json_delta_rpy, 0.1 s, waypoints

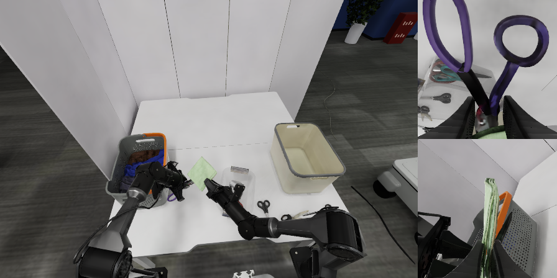R 288 61 284, 82 57 -2, 33 -51 -79, 6. L 310 162 247, 27 -40 -87, 95 28 16, 26. Camera -94 70 936, 69 -3 -73, -7 -100 -3

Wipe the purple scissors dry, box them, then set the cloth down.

{"right": {"position": {"x": 5.2, "y": -7.5, "z": -10.6}, "rotation": {"roll": -1.1, "pitch": 0.0, "yaw": -0.3}, "grip": 0.00}, "left": {"position": {"x": -0.8, "y": 0.2, "z": 0.8}, "rotation": {"roll": 0.1, "pitch": 0.3, "yaw": -0.8}, "grip": 0.00}}
